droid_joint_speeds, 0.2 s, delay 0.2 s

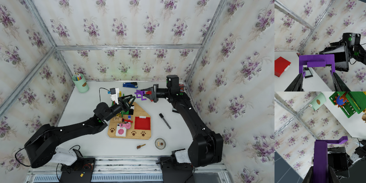R joints 10 80 71 -23 -61 102, 326 -98 336, 26 93 -26, -67 -2 -74, 23. L joints -46 83 43 50 7 -40, 299 -32 324, 60 -78 16, -69 -40 61, 50. Camera -127 -60 887, 64 -1 -77, -1 -100 0

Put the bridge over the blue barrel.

[-0.01, 0.00, 0.00, -0.01, -0.01, -0.01, 1.00, -0.02, 0.11, 0.13, -0.02, -0.02, 0.00, 0.43]
